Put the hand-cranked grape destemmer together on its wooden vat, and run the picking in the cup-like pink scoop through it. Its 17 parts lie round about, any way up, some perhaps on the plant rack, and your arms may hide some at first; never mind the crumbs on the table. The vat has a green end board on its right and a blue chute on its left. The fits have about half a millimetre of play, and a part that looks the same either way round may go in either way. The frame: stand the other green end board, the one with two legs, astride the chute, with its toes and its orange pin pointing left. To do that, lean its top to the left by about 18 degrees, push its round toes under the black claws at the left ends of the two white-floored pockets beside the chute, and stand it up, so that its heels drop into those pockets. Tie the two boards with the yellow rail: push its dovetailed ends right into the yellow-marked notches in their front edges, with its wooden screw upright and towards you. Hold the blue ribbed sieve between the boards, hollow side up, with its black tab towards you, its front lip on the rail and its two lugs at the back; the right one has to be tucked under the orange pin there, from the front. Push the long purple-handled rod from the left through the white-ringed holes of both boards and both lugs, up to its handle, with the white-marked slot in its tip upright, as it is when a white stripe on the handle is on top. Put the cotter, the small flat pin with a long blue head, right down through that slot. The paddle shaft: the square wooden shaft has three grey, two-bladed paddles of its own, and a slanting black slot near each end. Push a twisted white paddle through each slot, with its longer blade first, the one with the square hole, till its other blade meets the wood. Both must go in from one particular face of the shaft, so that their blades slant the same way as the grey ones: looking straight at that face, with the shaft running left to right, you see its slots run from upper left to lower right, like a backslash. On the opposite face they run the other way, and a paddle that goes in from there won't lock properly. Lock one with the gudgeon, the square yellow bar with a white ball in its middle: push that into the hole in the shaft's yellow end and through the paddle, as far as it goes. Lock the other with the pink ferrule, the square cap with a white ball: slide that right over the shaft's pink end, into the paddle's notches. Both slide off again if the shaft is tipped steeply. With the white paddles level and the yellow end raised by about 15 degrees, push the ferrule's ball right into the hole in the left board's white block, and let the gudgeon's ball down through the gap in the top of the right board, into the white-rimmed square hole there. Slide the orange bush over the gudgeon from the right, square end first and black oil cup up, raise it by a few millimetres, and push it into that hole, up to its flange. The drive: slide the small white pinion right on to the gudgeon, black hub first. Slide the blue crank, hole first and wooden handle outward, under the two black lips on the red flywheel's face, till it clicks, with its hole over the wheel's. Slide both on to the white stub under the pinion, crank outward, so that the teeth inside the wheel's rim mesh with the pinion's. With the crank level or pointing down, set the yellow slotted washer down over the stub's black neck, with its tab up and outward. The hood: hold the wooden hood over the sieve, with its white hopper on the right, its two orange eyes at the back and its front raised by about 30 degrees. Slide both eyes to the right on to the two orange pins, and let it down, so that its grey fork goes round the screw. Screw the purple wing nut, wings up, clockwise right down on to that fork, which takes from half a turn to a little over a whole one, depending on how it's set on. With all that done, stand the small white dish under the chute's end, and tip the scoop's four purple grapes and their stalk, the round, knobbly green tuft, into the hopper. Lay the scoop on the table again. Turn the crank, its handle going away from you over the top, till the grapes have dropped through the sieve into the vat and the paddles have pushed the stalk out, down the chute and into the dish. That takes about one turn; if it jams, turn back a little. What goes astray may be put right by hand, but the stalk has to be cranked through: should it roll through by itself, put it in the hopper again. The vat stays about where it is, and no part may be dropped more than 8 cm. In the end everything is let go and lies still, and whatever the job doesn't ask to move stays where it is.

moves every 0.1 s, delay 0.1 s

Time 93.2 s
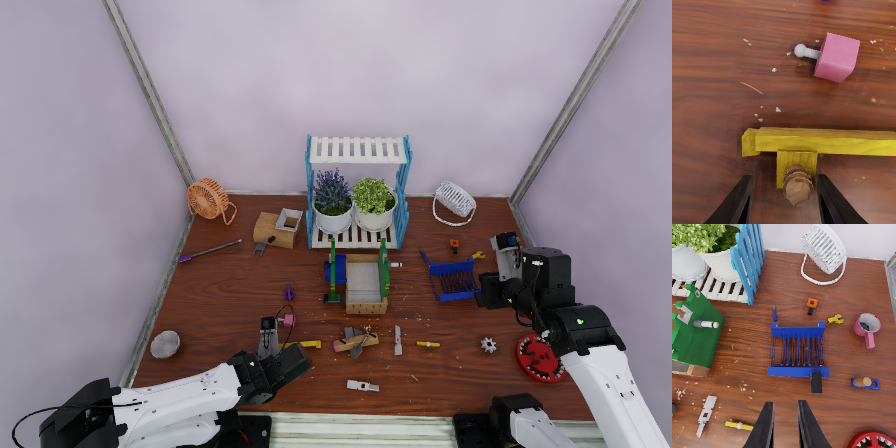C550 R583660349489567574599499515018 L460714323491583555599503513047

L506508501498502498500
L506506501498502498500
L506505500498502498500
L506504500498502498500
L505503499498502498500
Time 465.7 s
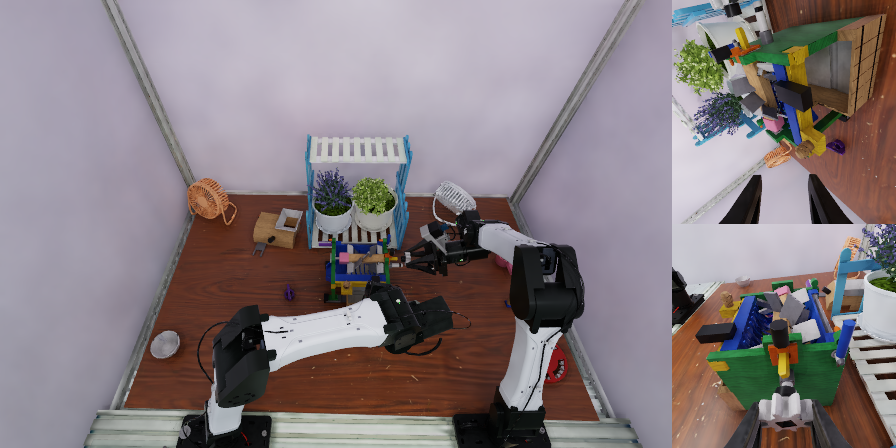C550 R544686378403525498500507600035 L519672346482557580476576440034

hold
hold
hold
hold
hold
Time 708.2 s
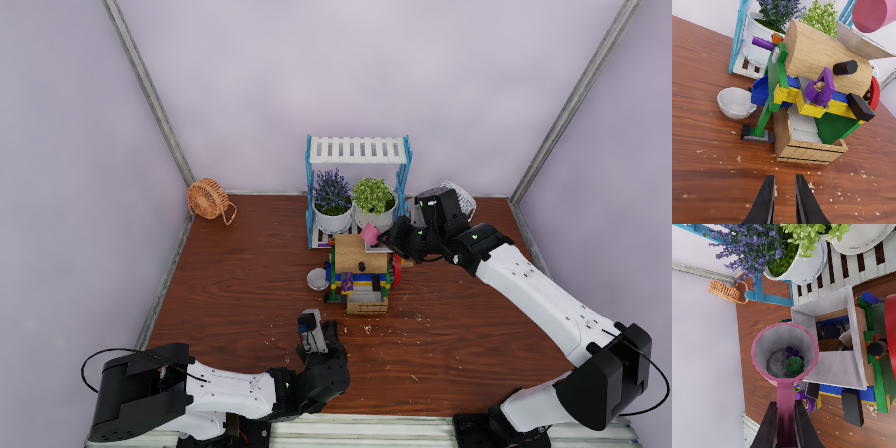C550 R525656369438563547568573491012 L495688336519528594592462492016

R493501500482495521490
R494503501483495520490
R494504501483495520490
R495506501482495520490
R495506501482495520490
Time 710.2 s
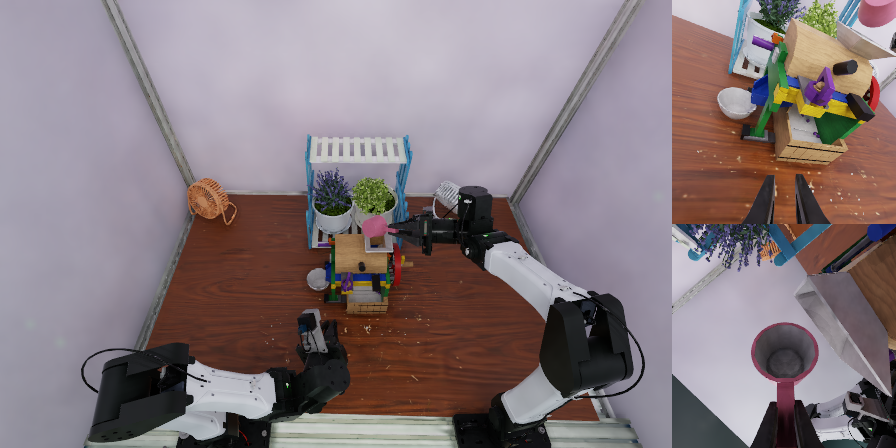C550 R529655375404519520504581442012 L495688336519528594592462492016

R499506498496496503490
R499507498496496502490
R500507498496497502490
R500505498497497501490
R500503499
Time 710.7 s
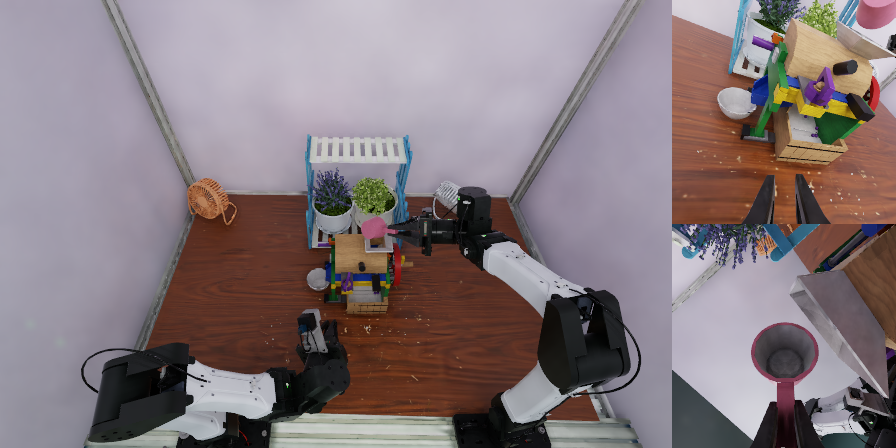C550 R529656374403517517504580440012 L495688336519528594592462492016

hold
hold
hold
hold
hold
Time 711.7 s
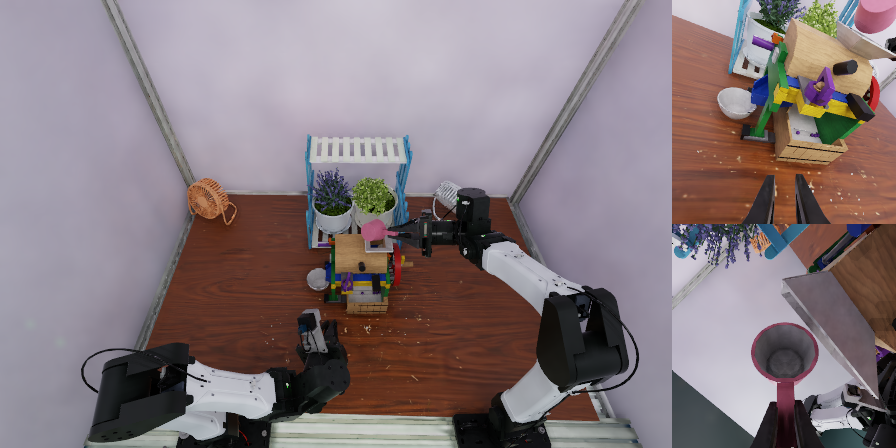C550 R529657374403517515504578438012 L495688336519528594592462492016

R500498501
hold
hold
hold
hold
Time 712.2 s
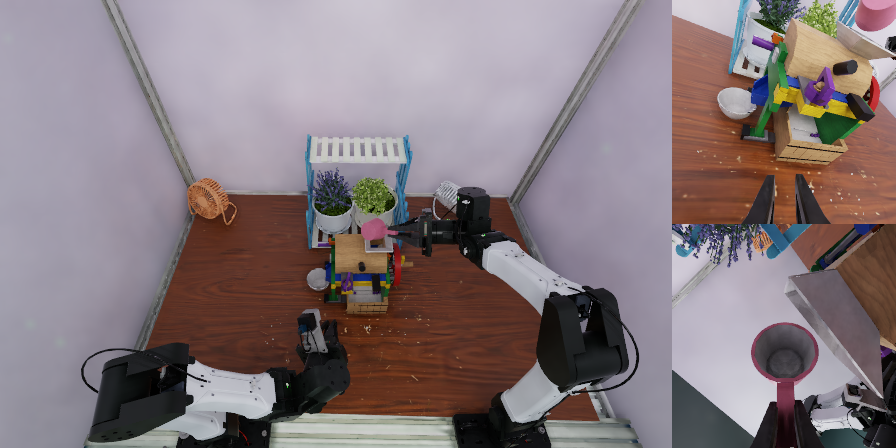C550 R529656374403517515504579438012 L495688336519528594592462492016

hold
hold
hold
hold
hold
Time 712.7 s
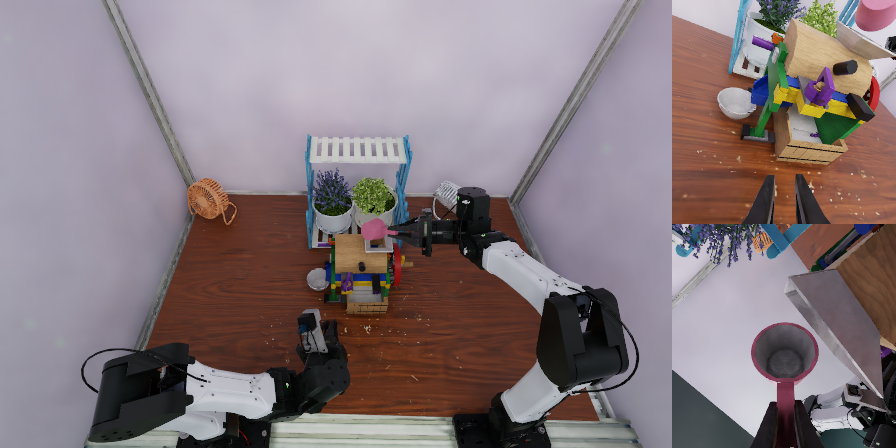C550 R529656374403517515504579438012 L495688336519528594592462492016

hold
hold
hold
hold
hold
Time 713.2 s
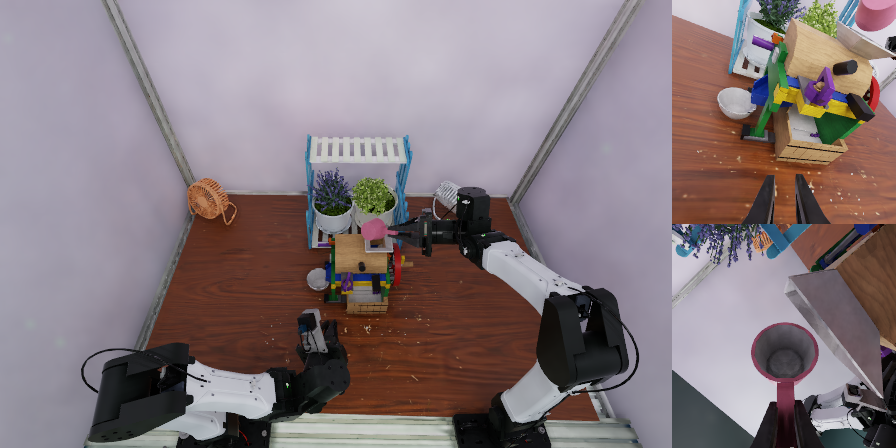C550 R529656374403517515504579438012 L495688336519528594592462492016

hold
hold
hold
hold
hold
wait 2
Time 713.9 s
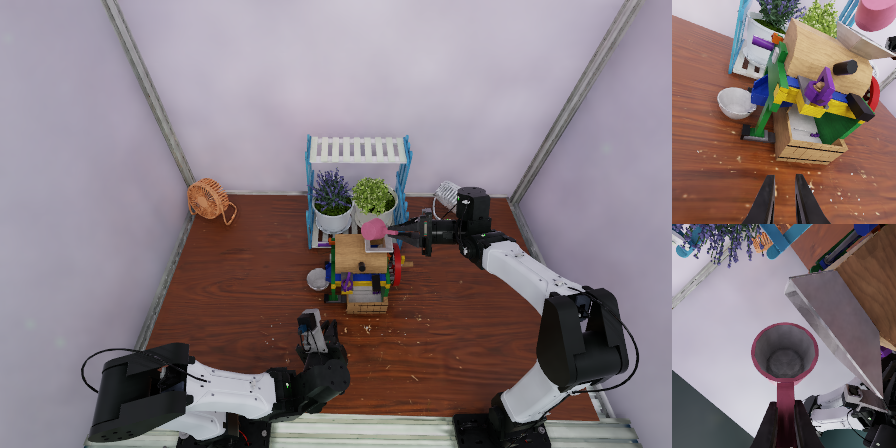C550 R529656374403517515504579438012 L495688336519528594592462492016

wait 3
R503496499502501497490
R506492497503501494490
R516486497507503487490
R524482494511503481490
R537494496515504472490
R546510497516505466490
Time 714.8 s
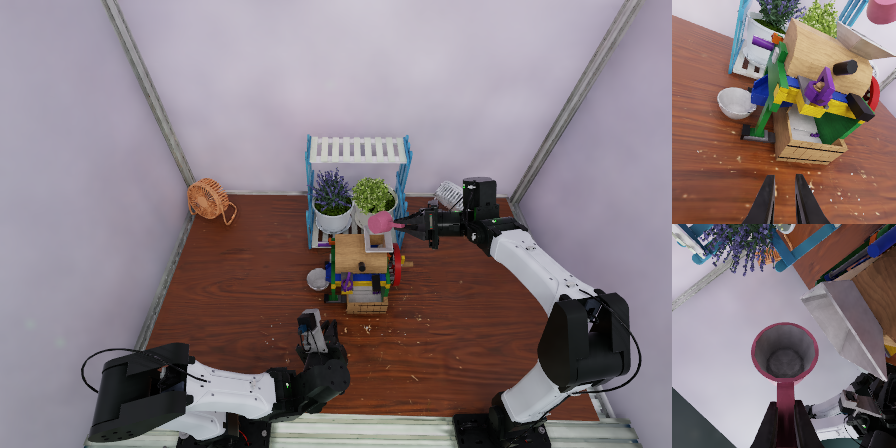C550 R534651377406527521512583445012 L495688336519528594592462492016

R552528498515505461490
R555538499514505459490
R555537501516504458490
R556533505518504457490
R557527507520504457490
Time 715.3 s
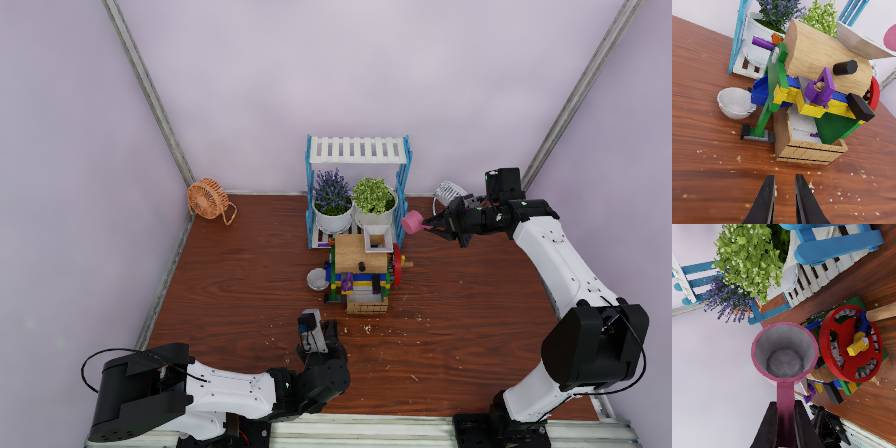C550 R552658380425556536541581459012 L495688336519528594592462492016

R559523508521505457490
R560528509521505458490
R560529514521506458490
R558533517522506458490
R556534520523506459490
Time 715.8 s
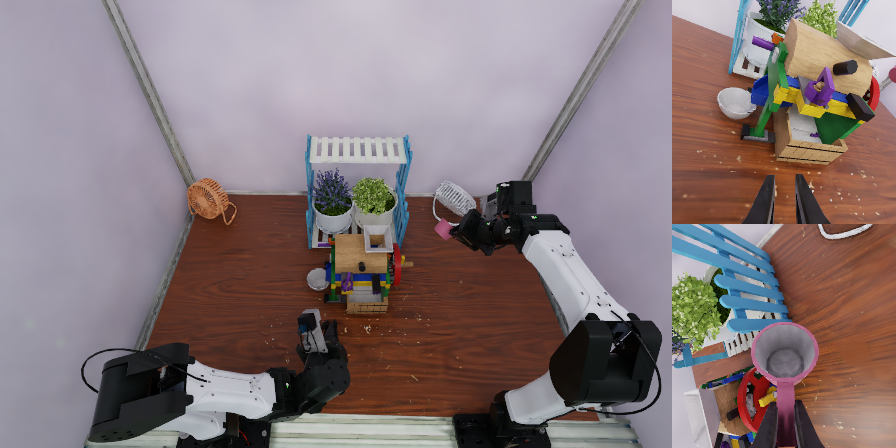C550 R576671384466576556578556473012 L495688336519528594592462492016

R555536521525506460490
R555536523526506460490
R553535525527506461490
R551532527529506462490
R542530527526505468490
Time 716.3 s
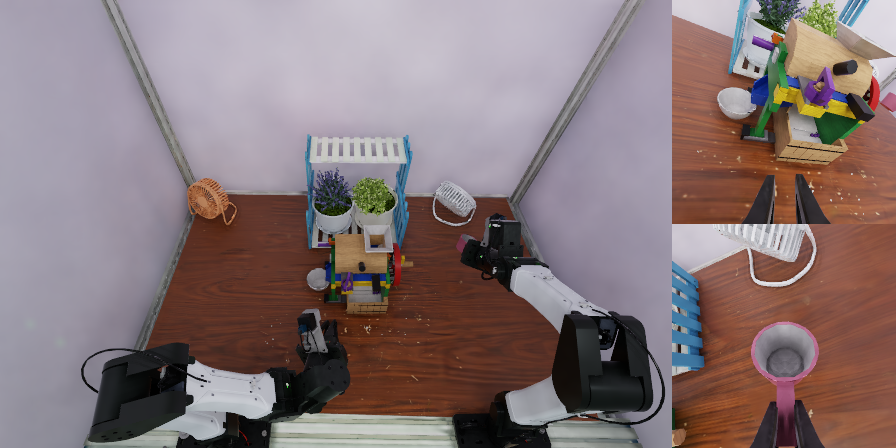C550 R595693386503570571595519477012 L495688336519528594592462492016

R534528523523505475490
R521516520519503483490
R513508517517502490490
R507500513514502494490
R505500508511502497490
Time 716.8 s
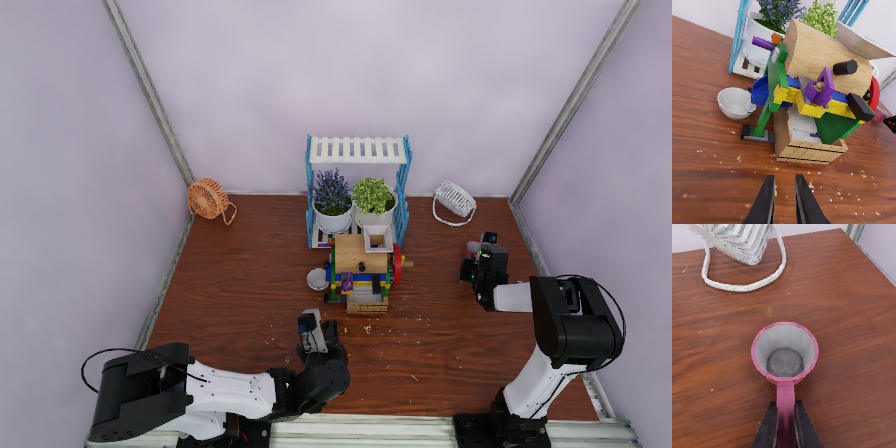C550 R604710391519558579597499477012 L495688336519528594592462492016

R503499503507502498490
R502498500505502499490
R502499498503502499490
R501501497
R501502496
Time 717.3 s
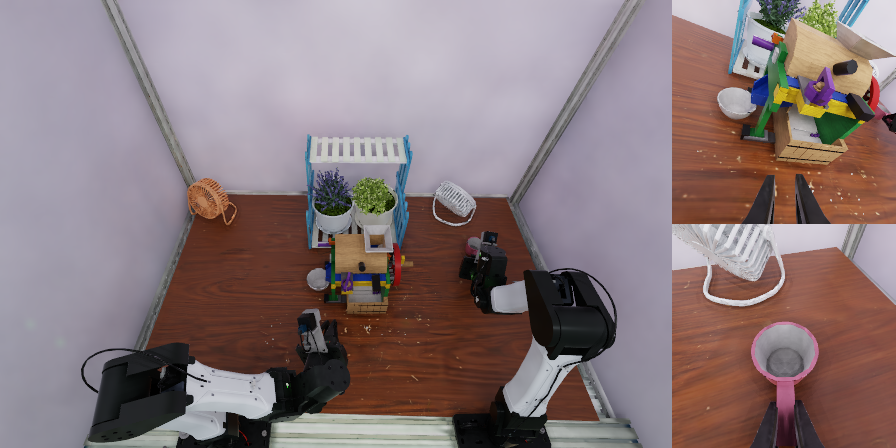C550 R605709394521551584597499476012 L495688336519528594592462492016

R501503496
R500503496
R500502498
hold
hold
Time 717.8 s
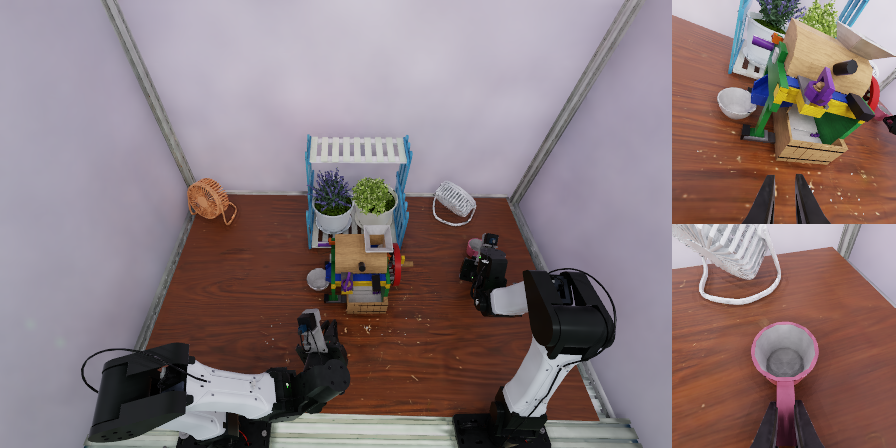C550 R605710393523550584597498475012 L495688336519528594592462492016

hold
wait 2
R499502499
R499502499
R500504499
R500504500
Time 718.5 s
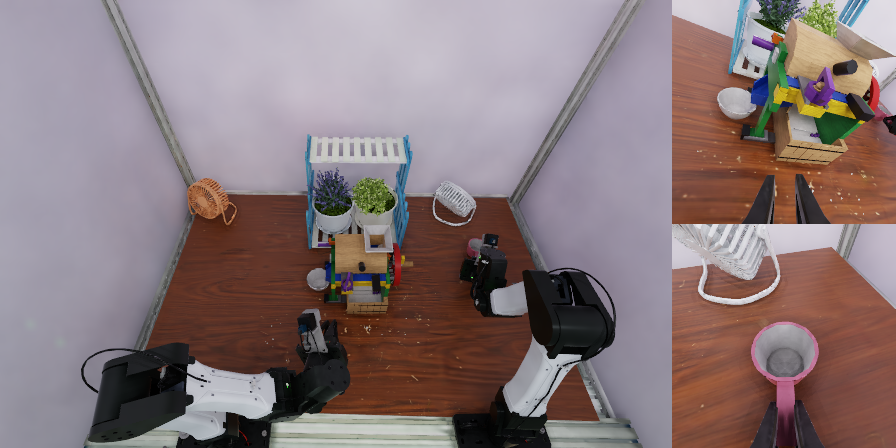C550 R605710393523550584597498475012 L495688336519528594592462492016

R498505500501499501490
R496505500
R496504500
R496503502
R496503501
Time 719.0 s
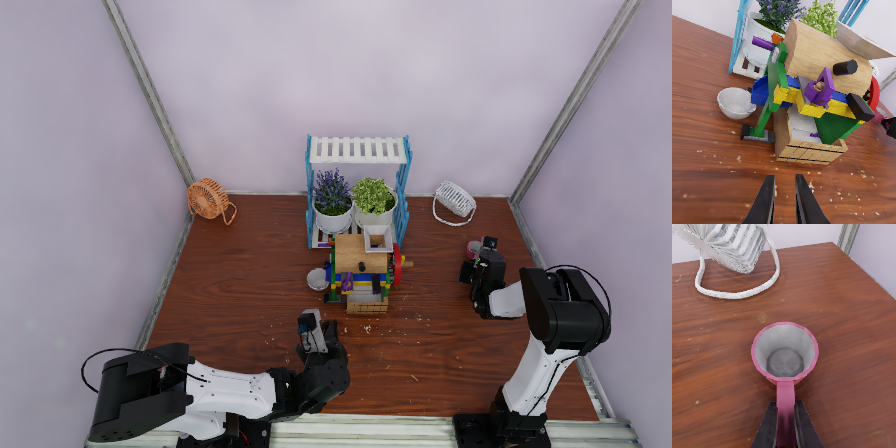C550 R605712392523550584597498475012 L495688336519528594592462492016

R496503500
R496503499
R496503499
R496503499
R496503499
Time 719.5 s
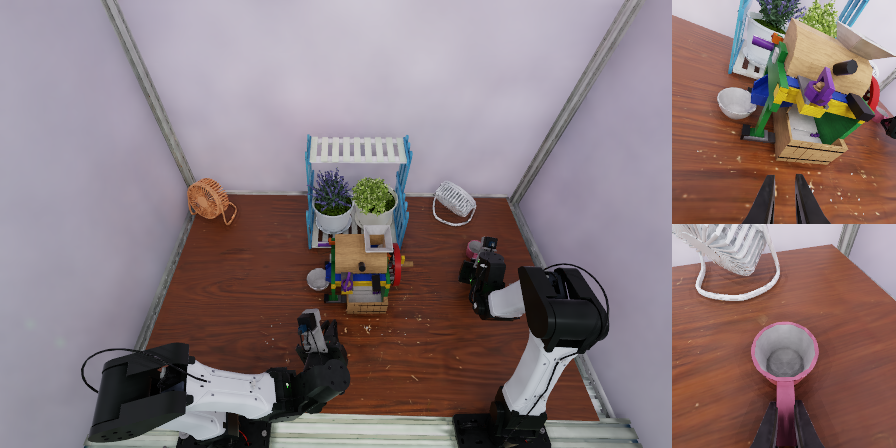C550 R605712392523548584597499475012 L495688336519528594592462492016

R497503499
R498503499
R498503499
R498503499
R498503499
R499503499
R499503499
R499503499
R500502499
R500502499
R500502499
R500502499
R500502499
R500502499
R500502499
R500502499
R500502499
R500502499
R500502499
R500502499
R500500500500500500490
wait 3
R500500500500500500517
R500500500500500500517
R500500500500500500514
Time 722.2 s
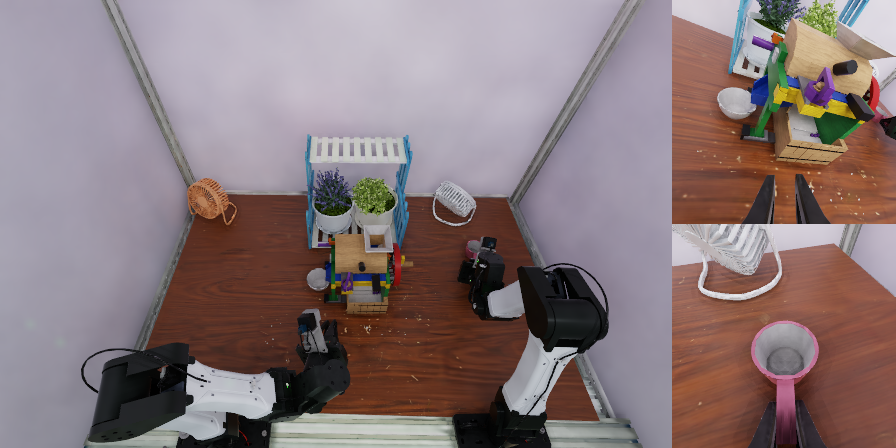C550 R605712392522549585597499475013 L495688336519528594592462492016

R501493503503501500500
R501490505505501499500
R501489505505501499500
R501490505505500500500
R501491504504500500500
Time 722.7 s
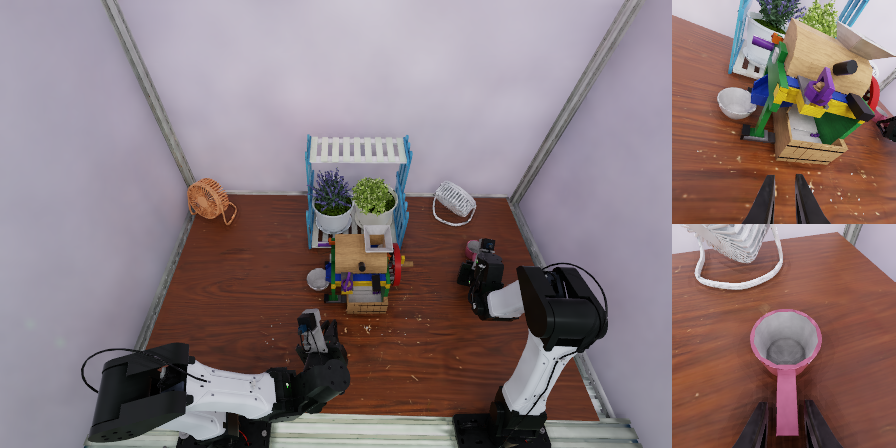C550 R604714392522551583597499476027 L495688336519528594592462492016

R501493503503500500500
R501495502
R501497501
R501498500
R501498500
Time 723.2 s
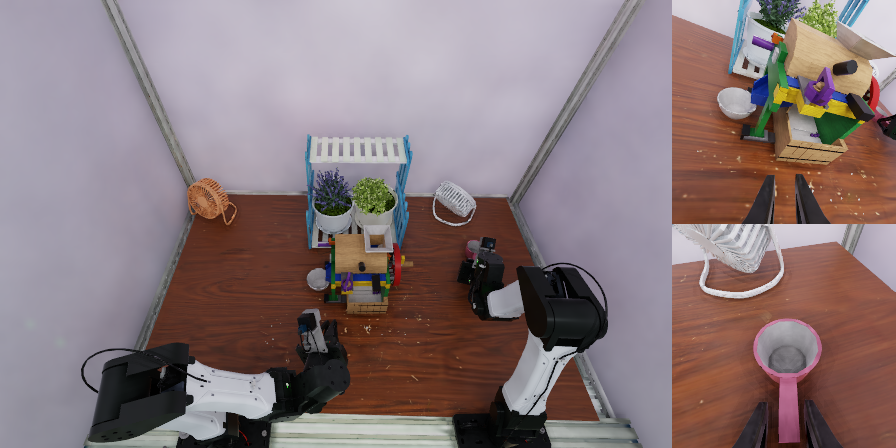C550 R604713393522549585597499476027 L495688336519528594592462492016

hold
hold
R499496495
R498493490
R494485477
R491479467500501501500
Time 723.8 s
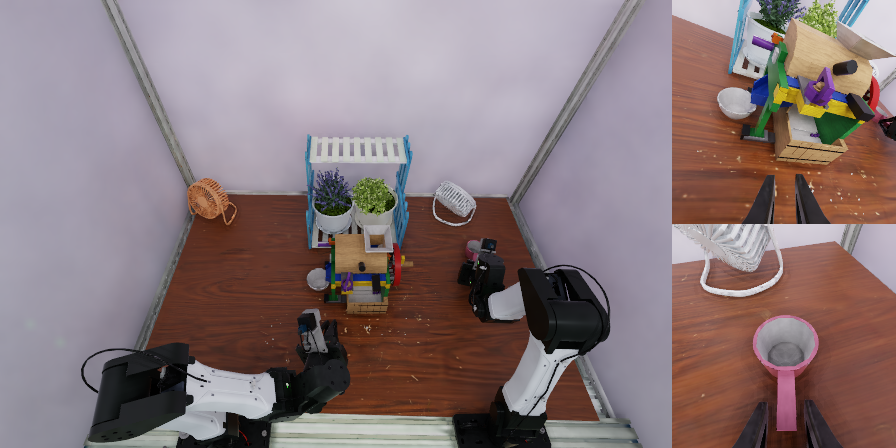C550 R604712390521549585597500476027 L495688336519528594592462492016

R480481471495502512500
R473488480491503523500
R468498488485505533500
R464506490481504540500
R459508489479504544506
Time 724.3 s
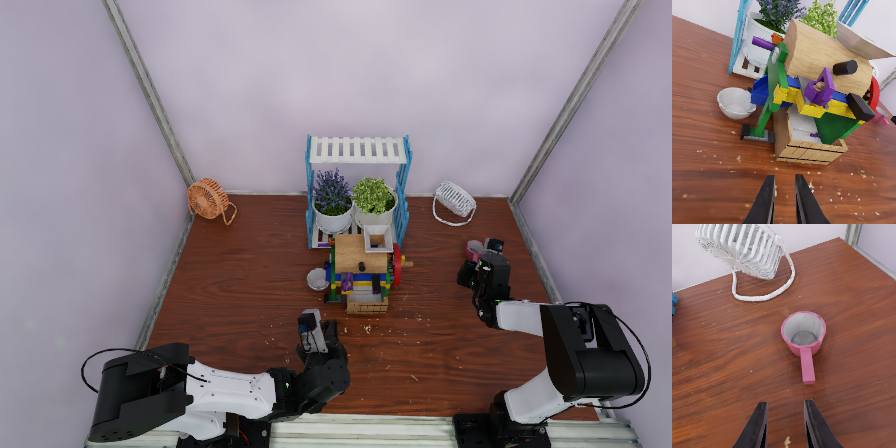C550 R597702383515551585595515474027 L495688336519528594592462492016

R457507487478504546506
R456505486478504547505
R456501487479504548500
R455498488480504548500
R455496489481504548500
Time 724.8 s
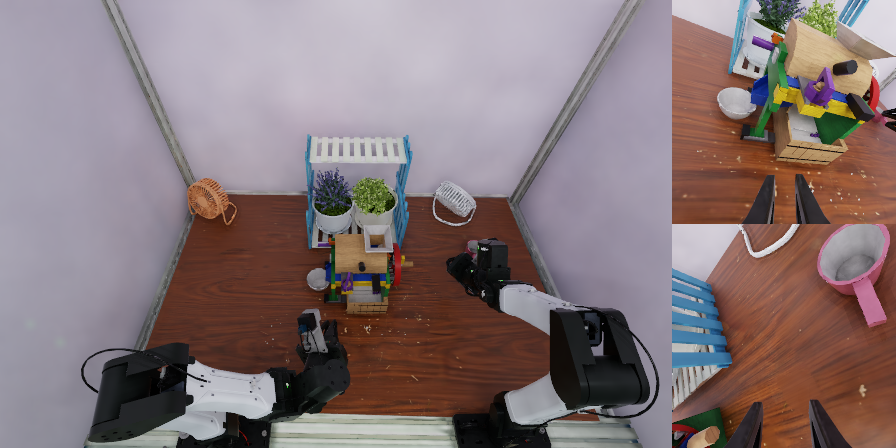C550 R581703381482568571571559461034 L495688336519528594592462492016

R453494490481504548500
R452494491481503548500
R454493493481503547505
R457490496483503545505
R465490498487502536500
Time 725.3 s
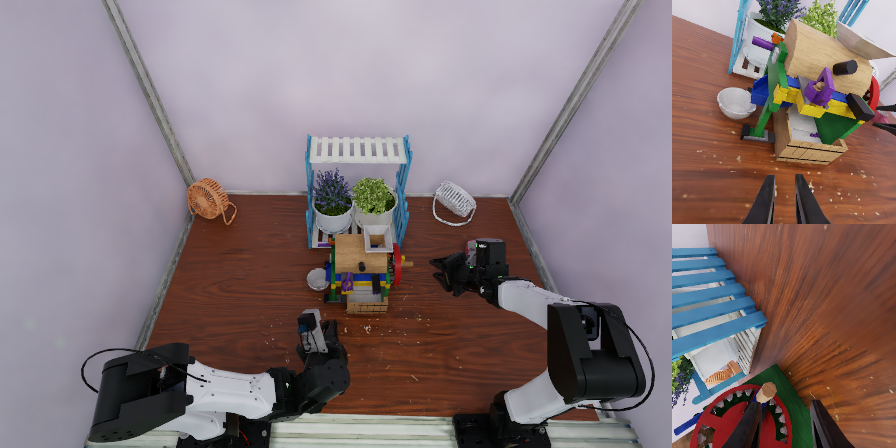C550 R566701378449561560527578443038 L495688336519528594592462492016

R471493497490501528500
R481497496493500518500
R488500497496499511500
R493501498497499506500
R495503499498498503500
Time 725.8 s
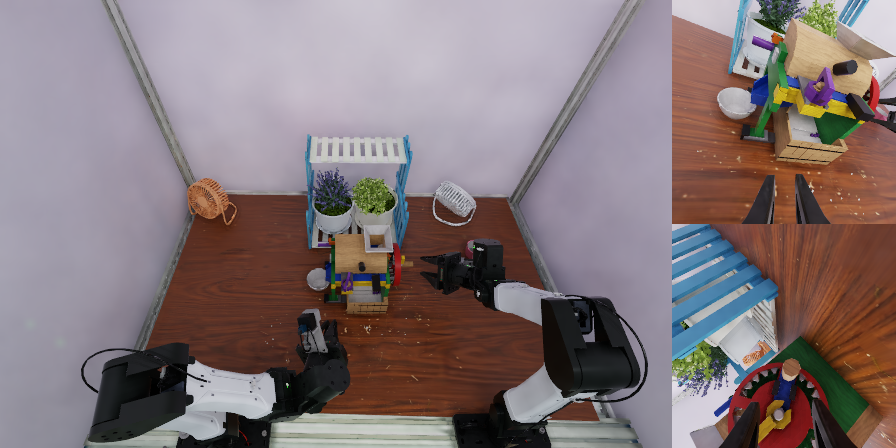C550 R558698377435550557503577436039 L495688336519528594592462492016

R496505498497498502500
R496506498498498501500
R497505498
R498502499
hold
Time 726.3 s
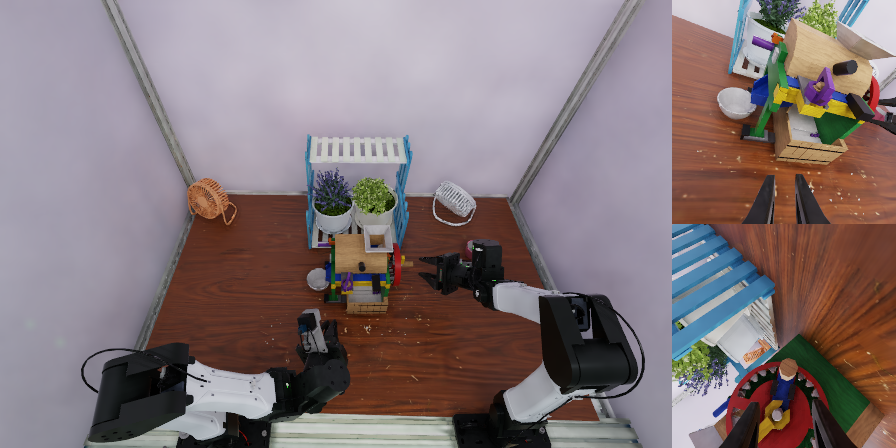C550 R557699377433549556502576435039 L495688336519528594592462492016

hold
hold
R496503503
R492506506
R488509510499500500500
R488507514
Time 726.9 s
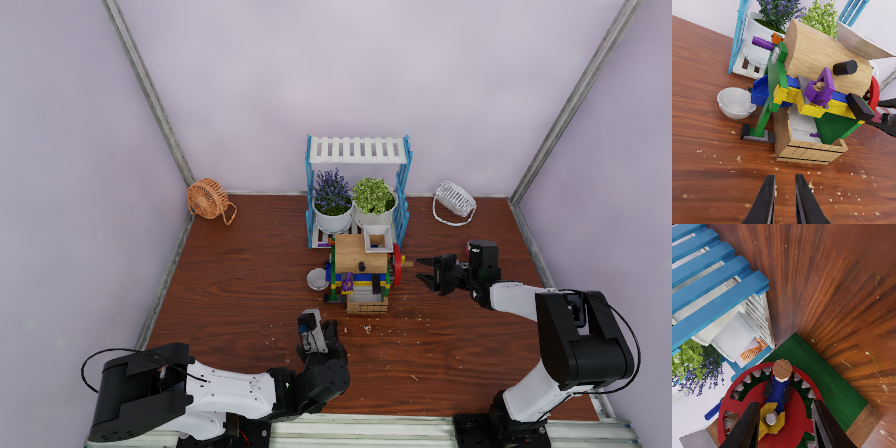C550 R554701376432550553503575434039 L495688336519528594592462492015

R493502516502503499500
R495497518503503499500
R497497518504504499500
R497497517503504499500
R498499515503503499500
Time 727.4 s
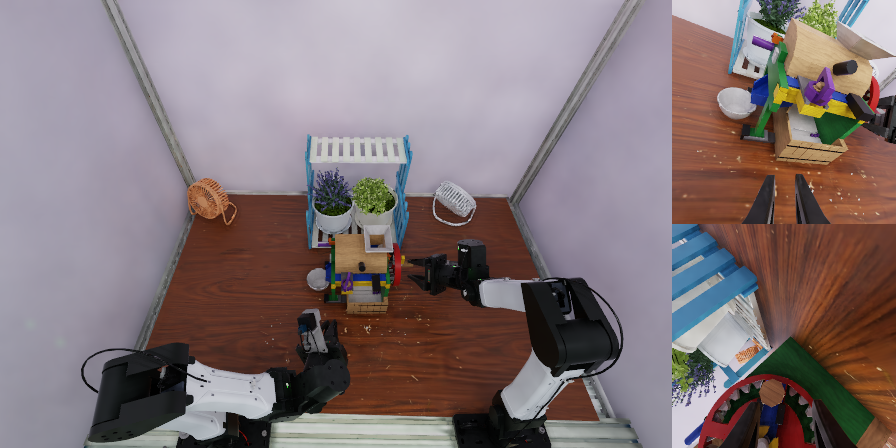C550 R550705379431550552504574433039 L495688336519528594592462492016

R498498514503503499500
R498498515503503499500
R499497513502503499500
R500496512502503499500
R501496512502504499500
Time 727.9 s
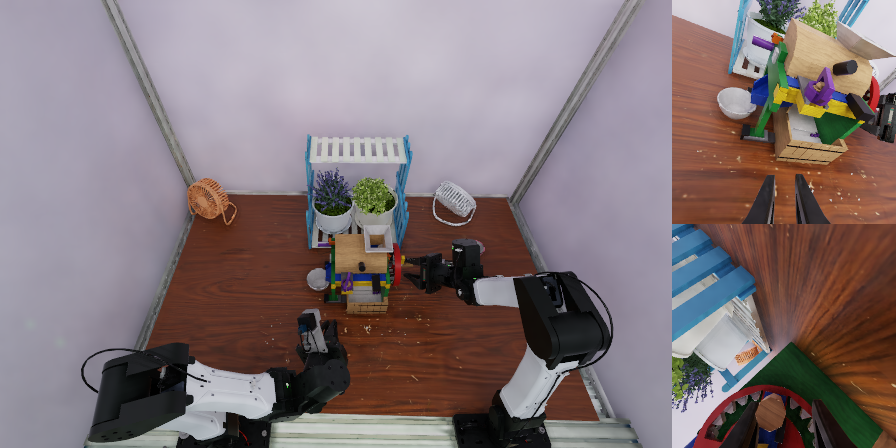C550 R548706381431550552504574433039 L495688336519528594592462492016

R501497511502503498500
R502497510502503498500
R503496509502503499500
R503496508502503499500
R503496508502503499500
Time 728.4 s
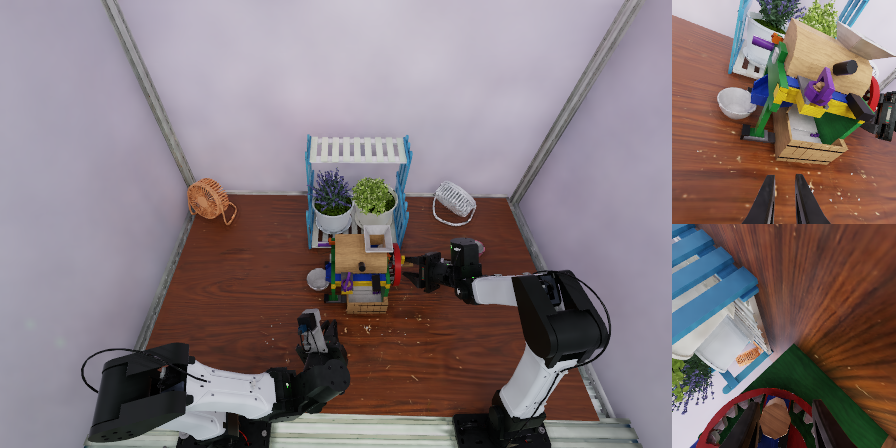C550 R547706381431550552503574433039 L495688336519528594592462492015

R503497508502503499500
R503497507502502499500
R502497505
R501498503
hold
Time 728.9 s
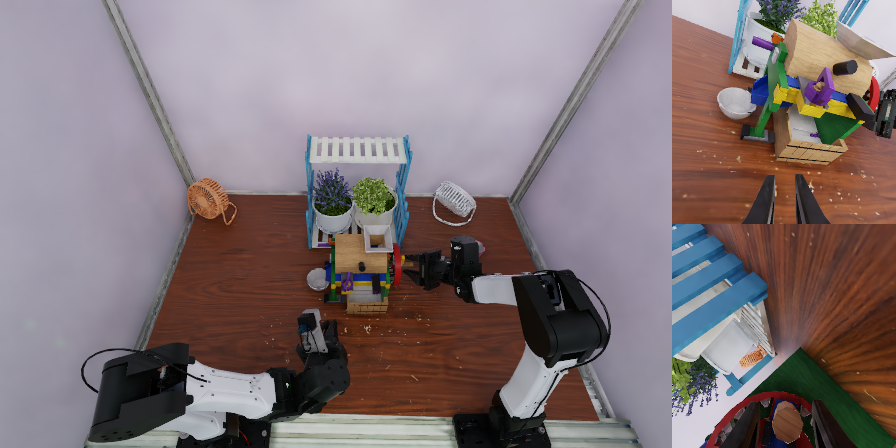C550 R548706383433550554503575434039 L495688336519528594592462492015

hold
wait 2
R500500500500500500495
R500500500500500500495
R500500500500500500490
R500500500500500500490
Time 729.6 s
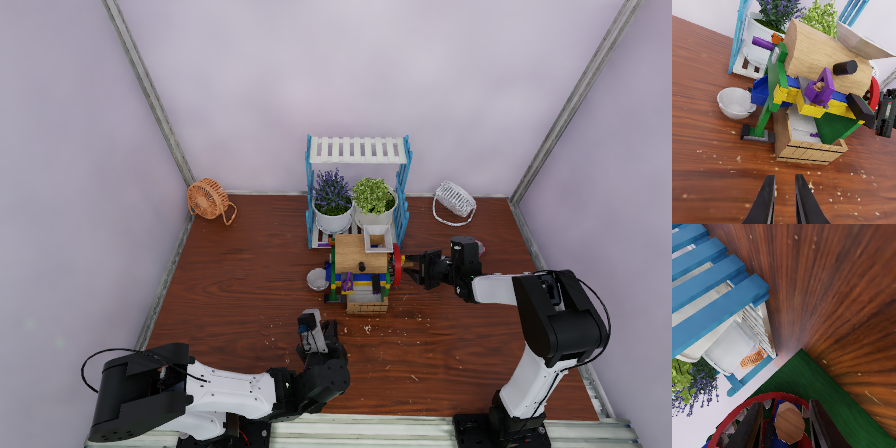C550 R548705384433550555503575434033 L495688336519528594592462492015

R500500500500500500490
R500500500500500500490
R500500500500500500490
R500500500500500500490
R500500500500500500492
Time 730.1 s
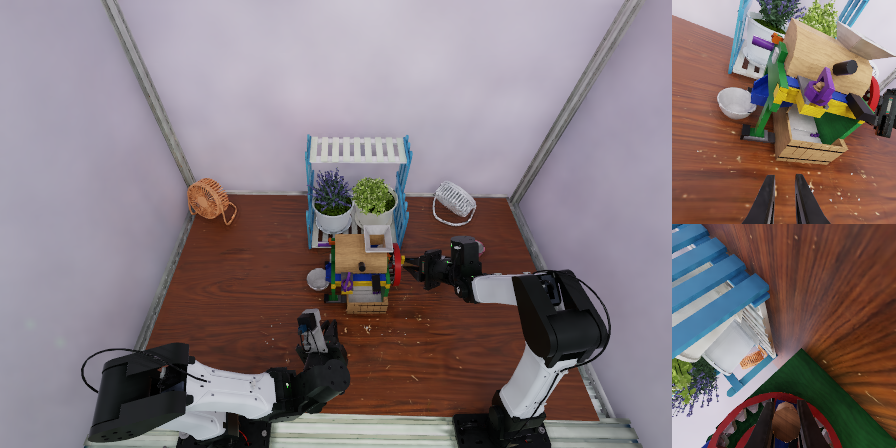C550 R548705384433550555503575434017 L495688336519528594592462492015

R500500500500500500492
R500500500500500500495
R501500500500500500505
hold
hold
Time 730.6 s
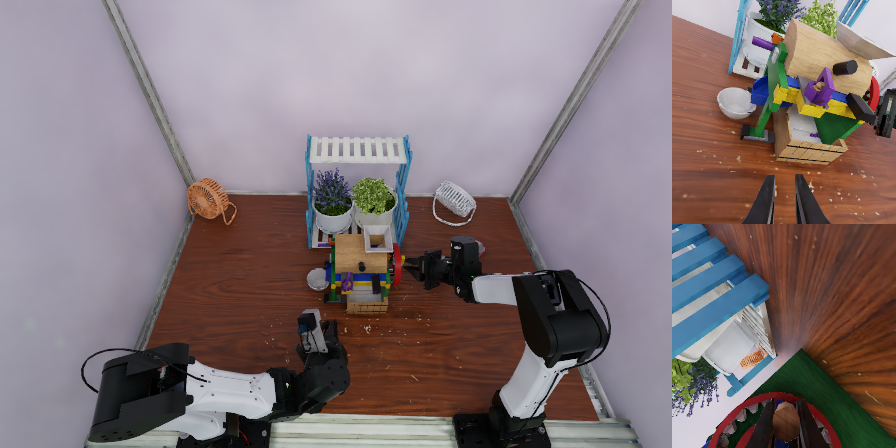C550 R548705384433550555503575434016 L495688336519528594592462492015

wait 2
R500502497
R499504494
R499504493
R500506490
R500507487
R500507487
R500506486
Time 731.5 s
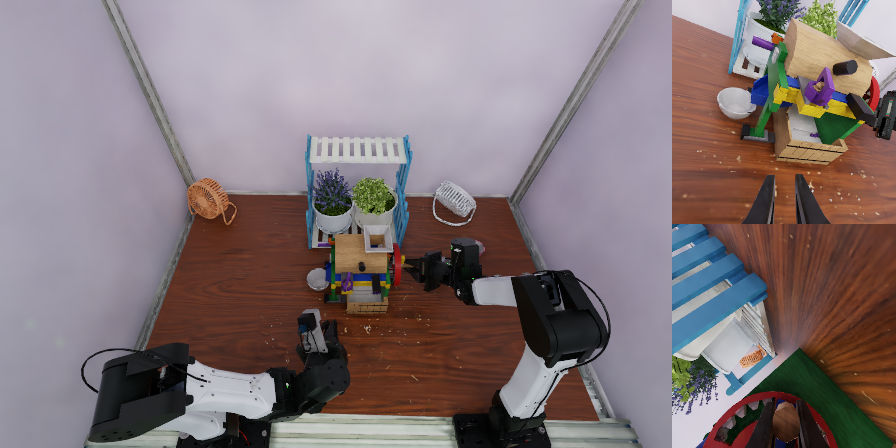C550 R548706383433549555502576435016 L495688336519528594592462492015

R500505484
R500505484
R500504484
R500503484
R500502484
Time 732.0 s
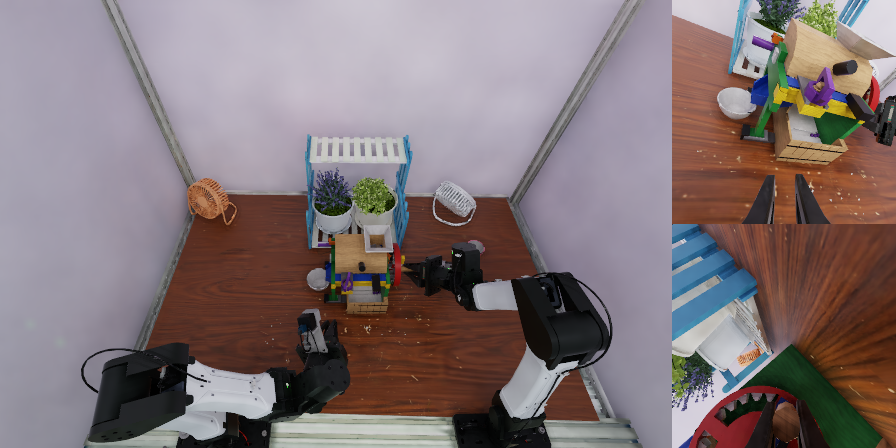C550 R548707380432549555502576435016 L495688336519528594592462492015

R500501484
R500500484
R500499485
R500499485
R500498485
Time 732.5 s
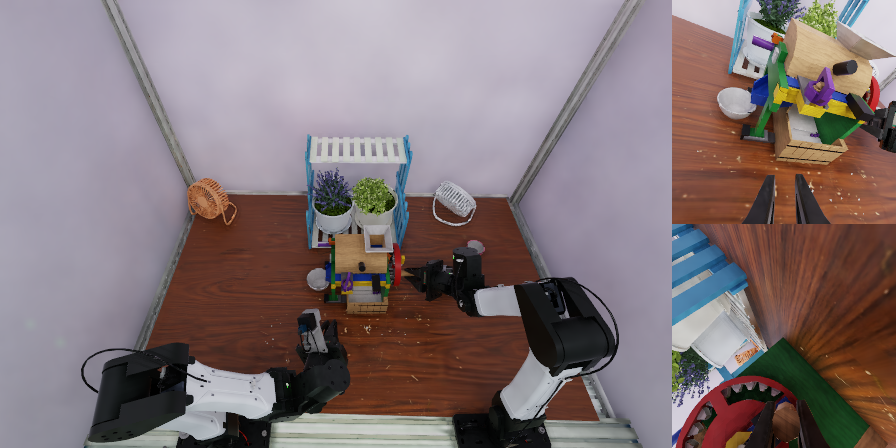C550 R548707376433549555503576435016 L495688336519528594592462492015

R499497486
R499496486
R499495486
R499495486
R499494486
